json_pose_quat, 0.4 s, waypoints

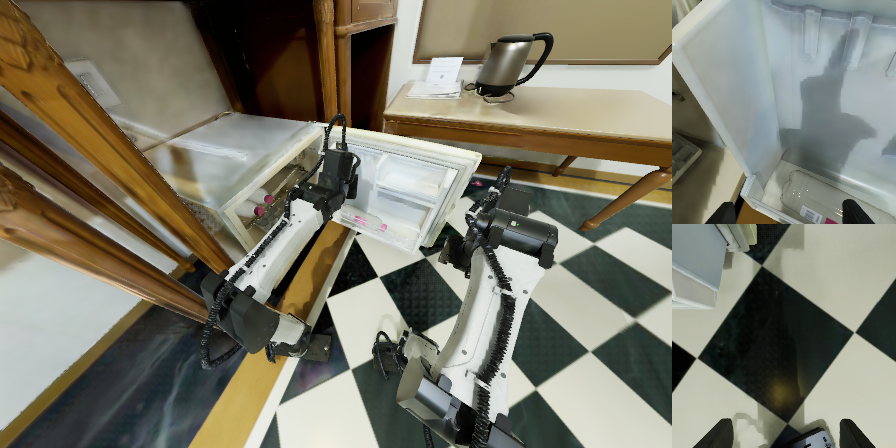R 187 -261 280, 37 -18 -91, -44 -90 0, 56. L 411 58 358, 90 0 -43, -2 -100 -4, 57. Camera -91 -4 722, 65 12 -75, 12 -99 -6
{"right": {"position": [0.187, -0.261, 0.280], "rotation": [0.049, 0.952, -0.223, 0.203], "gripper": 0.056}, "left": {"position": [0.411, 0.058, 0.358], "rotation": [0.012, -0.846, 0.020, -0.532], "gripper": 0.057}}

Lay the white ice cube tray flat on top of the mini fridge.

{"right": {"rotation": [0.049, 0.952, -0.222, 0.204], "gripper": 0.055}, "left": {"position": [0.375, 0.150, 0.272], "rotation": [0.267, -0.845, -0.007, -0.464], "gripper": 0.056}}
